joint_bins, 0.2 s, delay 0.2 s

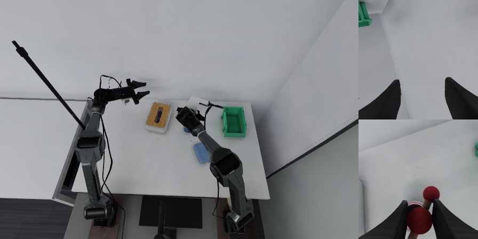R joints 35 119 -108 -34 62 67, 475 -93 178, 59 -19 -78, -36 -93 -4, 23. L joints 6 131 -118 -81 67 -76, 567 159 255, 47 -86 -21, 88 44 19, 45. Camera -87 -33 1006, 53 1 -85, 4 -100 2

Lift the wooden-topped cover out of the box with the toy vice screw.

105 115 149 184 112 90 0 113 130 127 131 126 127 130
